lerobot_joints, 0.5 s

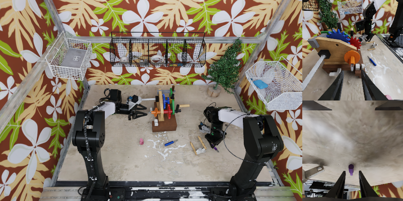R joints 9 106 64 -62 7 -23, 254 -283 24, -23 -16 -96, 55 -83 0, 31. L joints -3 114 75 -22 74 61, 399 116 154, 6 -97 -25, -100 -6 -1, 36. Camera -125 85 874, 64 -1 -77, -1 -100 0
{"right_j1.pos": 8.8, "right_j2.pos": 106.1, "right_j3.pos": 63.6, "right_j4.pos": -61.6, "right_j5.pos": 7.0, "right_j6.pos": -23.1, "right_grip.pos": 34, "left_j1.pos": -3.2, "left_j2.pos": 113.8, "left_j3.pos": 74.6, "left_j4.pos": -22.5, "left_j5.pos": 73.7, "left_j6.pos": 60.5, "left_grip.pos": 39}

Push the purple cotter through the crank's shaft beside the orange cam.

{"right_j1.pos": 8.8, "right_j2.pos": 106.3, "right_j3.pos": 61.4, "right_j4.pos": -58.6, "right_j5.pos": 7.1, "right_j6.pos": -24.5, "right_grip.pos": 35, "left_j1.pos": -3.2, "left_j2.pos": 113.8, "left_j3.pos": 74.6, "left_j4.pos": -22.5, "left_j5.pos": 73.6, "left_j6.pos": 60.5, "left_grip.pos": 40}
